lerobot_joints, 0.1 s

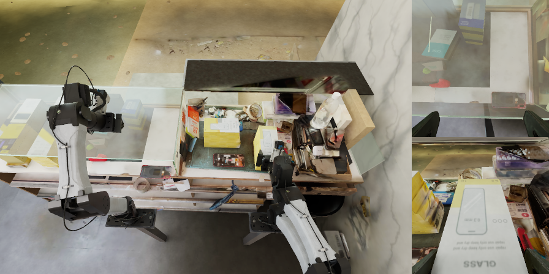R joints 12 31 14 -7 14 5, 265 -298 143, 92 -6 -39, -6 -100 2, 92. L joints 13 76 99 -83 6 11, 274 360 314, 50 2 -86, 2 -100 -1, 92. Camera -178 -28 940, 54 2 -84, 3 -100 -1
{"right_j1.pos": 11.7, "right_j2.pos": 30.8, "right_j3.pos": 14.1, "right_j4.pos": -7.2, "right_j5.pos": 14.1, "right_j6.pos": 5.0, "right_grip.pos": 100, "left_j1.pos": 13.1, "left_j2.pos": 76.1, "left_j3.pos": 99.0, "left_j4.pos": -83.3, "left_j5.pos": 5.6, "left_j6.pos": 10.7, "left_grip.pos": 100}

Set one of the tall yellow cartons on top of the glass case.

{"right_j1.pos": 10.0, "right_j2.pos": 35.3, "right_j3.pos": 13.1, "right_j4.pos": -4.0, "right_j5.pos": 11.1, "right_j6.pos": 5.1, "right_grip.pos": 100, "left_j1.pos": 13.1, "left_j2.pos": 76.1, "left_j3.pos": 99.0, "left_j4.pos": -83.3, "left_j5.pos": 5.6, "left_j6.pos": 10.7, "left_grip.pos": 100}
